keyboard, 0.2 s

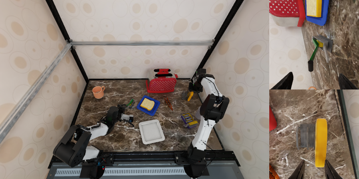R 499 751 612, 11 95 30, 96 -3 -27, 34. L -83 780 448, 39 47 79, -21 88 -42, 77. Camera 879, 0 77 64, 100 0 0

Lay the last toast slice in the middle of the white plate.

R> d2 f9 w3 z2
